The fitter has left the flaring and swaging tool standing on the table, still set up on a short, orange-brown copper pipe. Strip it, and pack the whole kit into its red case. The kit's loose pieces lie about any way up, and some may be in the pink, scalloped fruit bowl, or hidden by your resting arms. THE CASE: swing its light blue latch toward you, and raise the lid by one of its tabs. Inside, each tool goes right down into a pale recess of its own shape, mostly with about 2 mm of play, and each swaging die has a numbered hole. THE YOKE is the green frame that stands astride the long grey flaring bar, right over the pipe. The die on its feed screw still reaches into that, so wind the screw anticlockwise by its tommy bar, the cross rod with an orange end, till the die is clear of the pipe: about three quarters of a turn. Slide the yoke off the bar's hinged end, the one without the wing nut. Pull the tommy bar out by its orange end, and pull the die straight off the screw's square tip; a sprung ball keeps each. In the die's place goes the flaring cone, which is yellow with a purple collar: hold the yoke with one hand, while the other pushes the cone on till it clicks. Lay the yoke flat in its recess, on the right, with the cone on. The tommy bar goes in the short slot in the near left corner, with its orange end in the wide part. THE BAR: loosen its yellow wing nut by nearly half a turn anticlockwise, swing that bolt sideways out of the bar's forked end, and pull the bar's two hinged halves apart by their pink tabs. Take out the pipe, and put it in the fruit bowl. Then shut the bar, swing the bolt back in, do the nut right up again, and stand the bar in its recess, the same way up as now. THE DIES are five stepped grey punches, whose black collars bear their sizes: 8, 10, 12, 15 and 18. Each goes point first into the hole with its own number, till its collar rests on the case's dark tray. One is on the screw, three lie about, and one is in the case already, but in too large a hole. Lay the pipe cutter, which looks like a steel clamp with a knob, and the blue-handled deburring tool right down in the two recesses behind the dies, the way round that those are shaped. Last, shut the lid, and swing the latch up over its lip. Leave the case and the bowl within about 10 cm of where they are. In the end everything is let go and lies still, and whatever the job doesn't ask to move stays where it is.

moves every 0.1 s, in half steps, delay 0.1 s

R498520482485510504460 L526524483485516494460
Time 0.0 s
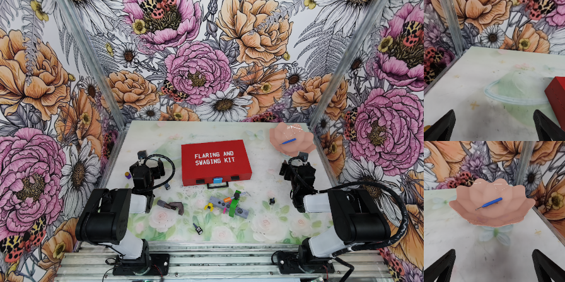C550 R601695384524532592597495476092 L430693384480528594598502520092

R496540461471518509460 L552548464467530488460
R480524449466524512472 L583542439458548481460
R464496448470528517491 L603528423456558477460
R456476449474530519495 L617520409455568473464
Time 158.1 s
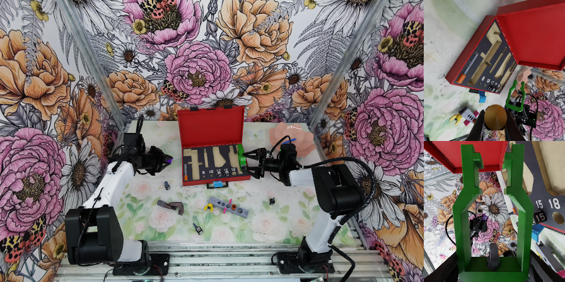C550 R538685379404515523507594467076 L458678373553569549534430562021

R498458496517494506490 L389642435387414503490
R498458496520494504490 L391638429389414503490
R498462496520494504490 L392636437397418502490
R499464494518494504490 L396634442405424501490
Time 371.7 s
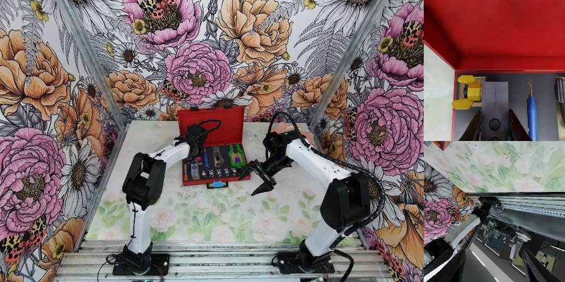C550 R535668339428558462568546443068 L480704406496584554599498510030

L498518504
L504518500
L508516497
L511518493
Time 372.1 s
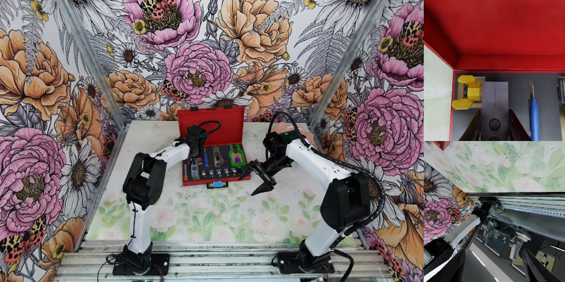C550 R535668339428558462568546443068 L480705406496584555599497511030

L511516491
L509514495
L508510497
L508508499
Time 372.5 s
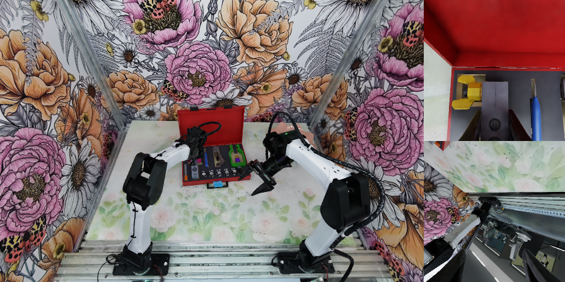C550 R535668339428558462568546443068 L480706405496584554599497511030

L506508499
L504508498
L504508498
L502506498
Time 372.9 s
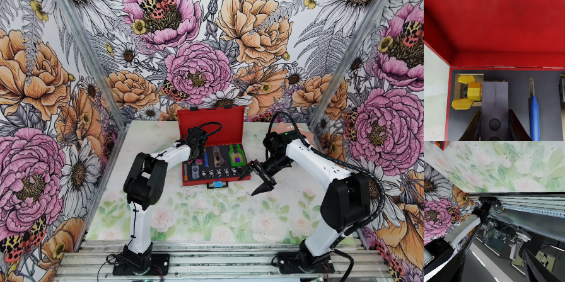C550 R535668339428558462568546443068 L481707405496584554599497511030

hold
hold
hold
hold
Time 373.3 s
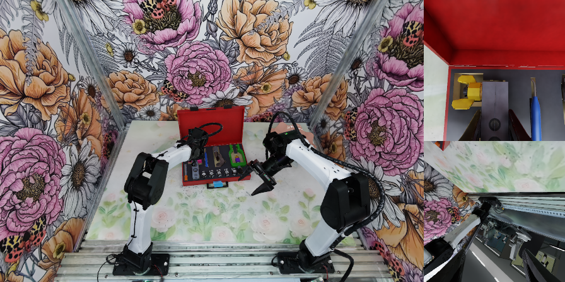C550 R535668339428558462568546443068 L481707405495584554599498511030

L500506500
L500512500
L502516500
L502518500
L500520498
L500518500502498502490
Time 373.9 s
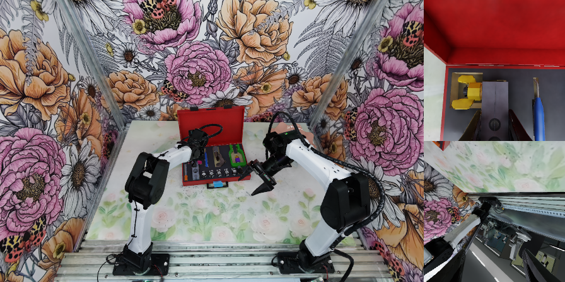C550 R535668339428558462568546443068 L481709405495584554599499512030

L500512500
L500508500
L498508498
L498508498
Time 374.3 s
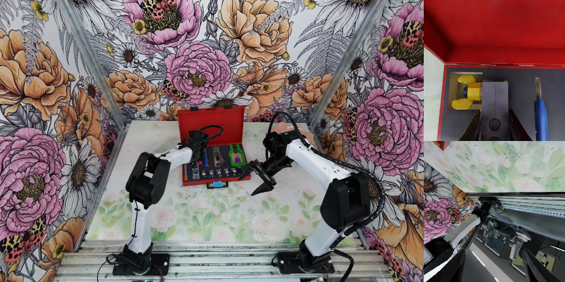C550 R535668339428558462568546443068 L481710405494583555599499512030

L498508498
L498508496
L500508496
L500506496
L498506496
L498506496
L500506496
L500506496
L498506498
L498506498
L500506496
L500506498
L498506498
L500506498
L500506498
R506512519523488495500 L500506498498502500514
R512524538546478489500 L500504498498502500512
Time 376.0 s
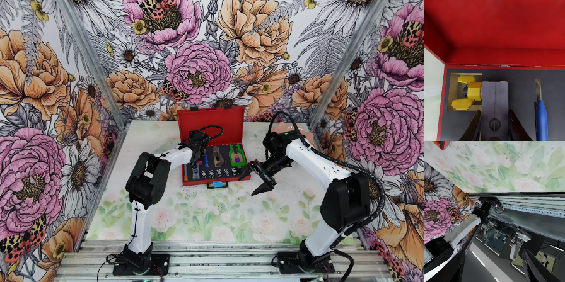C550 R535668339428558462568546443068 L481710405494583556599499512030

R514532568572464486500 L497508494496500502510
R516536588590456484500 L492512485491500505500
R517536603601452481500 L490494485491500507500
R518536607607450480500 L486476484491500507500
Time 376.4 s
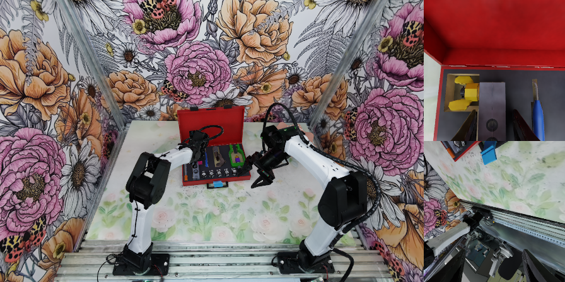C550 R536671348436572472577557470068 L482710406495583556599498512041

R518530611609448480500 L488430499501498508500
R517524617613448481500 L490384515513498508500
R517518619615448479500 L496340534529498507534
R517514617617450479500 L497306548545498507534
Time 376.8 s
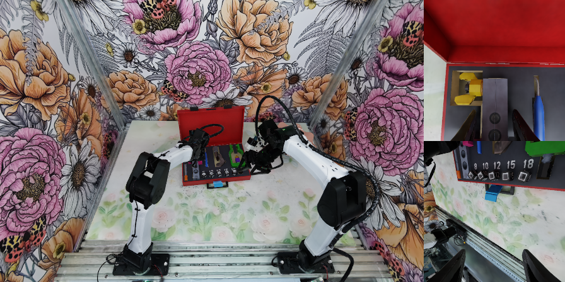C550 R538677361446584496582554517068 L481707405493584554599501512049

R515500616619450481500 L498286550553500510517
R513488620623450484500 L498282550555500510500
R518496605611454482500 L498284550557498511500
R526510588597458481500 L495286548557498511500
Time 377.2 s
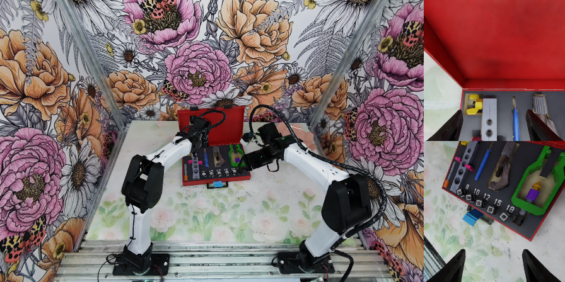C550 R539683373450584523575529559068 L482686413492572569599500512073

R523498565570472486500 L497284546557498511500
R516480552551486492500 L499278546560500507500
R507464541539494496500 L493306558554498506500
R507468527528498499500 L484346567546498505500
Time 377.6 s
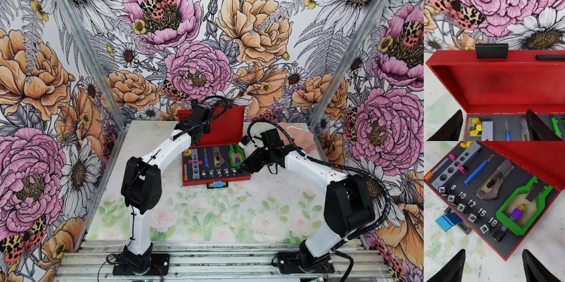C550 R541687380450579536566507575068 L484664421491555583599501511073

R510474517520500498500 L477408576532494506500
R511476513516502500500 L473472581517494506500
R509478513512502499500 L471496557509494507500
R507488509508502501500 L479486528507496505500
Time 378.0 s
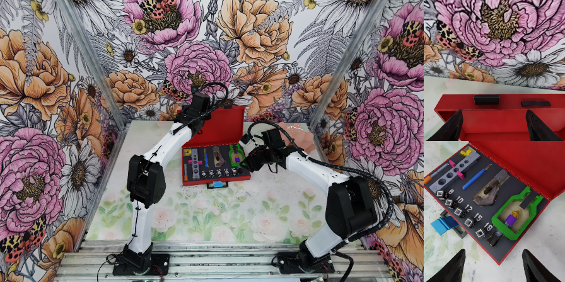C550 R542685382450576542565501576068 L484655433490544589599500511073

R504498504 L489456507512498501500
L494438501514500500500
L494438499514500500500
L494438499514500500500
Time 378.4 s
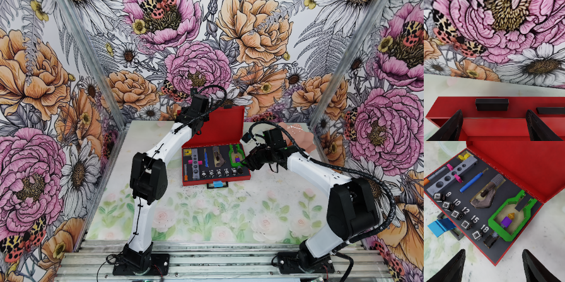C550 R542684383450575544565499576068 L482659435488546588599503512073

L496440500514500500500
L496446498512498499500
L494456495508498499500
L494466495506498499500
